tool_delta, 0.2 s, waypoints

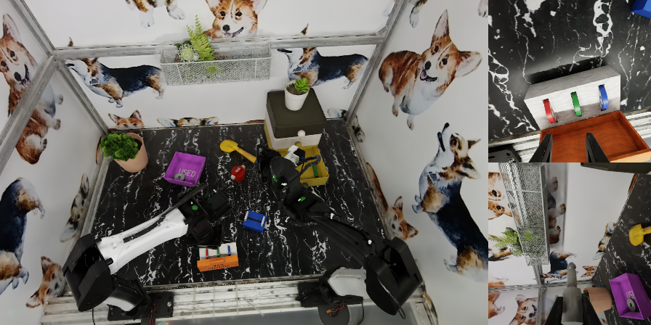R 44 666 500, -34 16 93, 11 99 -13, 17. L -115 850 256, 11 99 -5, 99 -11 -7, 32. Camera 954, -1 83 56, 100 1 0

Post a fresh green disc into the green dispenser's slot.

R500500500500500500486 L493514505512495474494
